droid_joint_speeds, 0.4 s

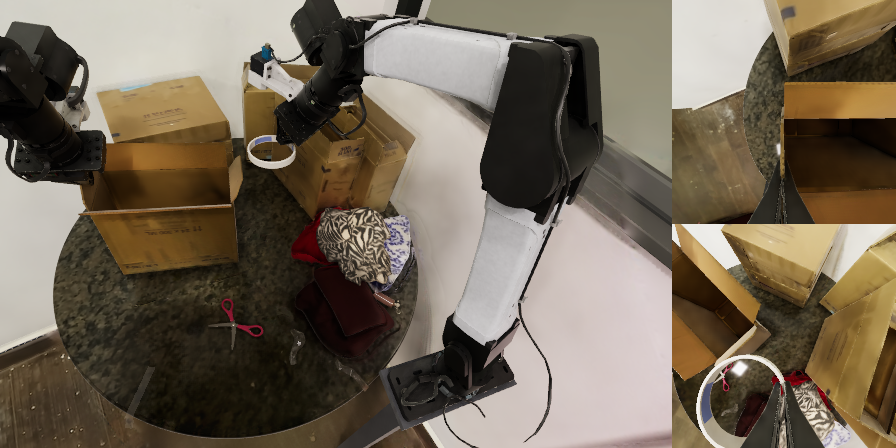R joints 17 107 91 -46 -12 -20, 433 -138 285, 38 34 -86, 65 -76 -1, 6. L joints -18 114 92 -49 -4 -12, 437 182 227, 33 -3 -95, -10 -100 0, 2. Camera -65 -1 673, 56 -33 -76, -32 -93 16

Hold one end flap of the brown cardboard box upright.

[0.00, 0.00, 0.00, 0.00, -0.01, -0.01, 0.99, -0.06, 0.02, 0.40, -0.40, -0.02, -0.06, 1.00]
